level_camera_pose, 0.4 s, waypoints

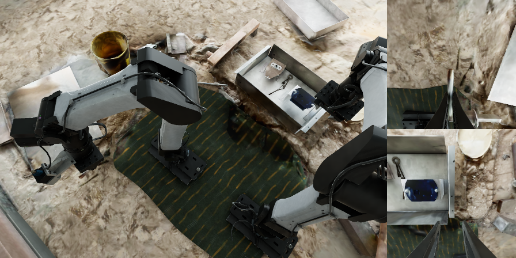R 394 561 293, 14 98 12, 67 0 -75, 40. L -299 605 139, -11 97 -23, -66 10 74, 10. Camera 688, 0 92 39, 100 0 0
R598640323514598512567500425040 L425651285489597477434510574010

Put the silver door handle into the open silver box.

R598640323514598512567500425041 L438642318480597484450504586000
